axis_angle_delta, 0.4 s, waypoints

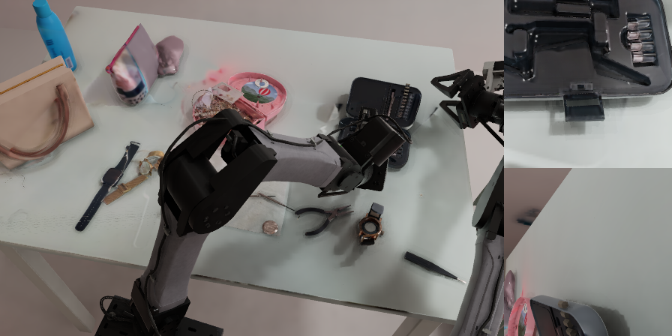R 656 -178 73, 55 73 -40, 3 -50 -87, 71. L 409 -48 61, 65 -18 -74, -6 -98 19, 43. Camera -188 -3 843, 55 18 -81, 30 -95 -1

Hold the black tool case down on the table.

right position: 0.2 1.1 0.5; rotation: 0.71 -0.36 0.60 4.0; gripper: 7.1
left position: 0.4 0.4 0.5; rotation: 0.15 -0.71 0.68 3.9; gripper: 4.3
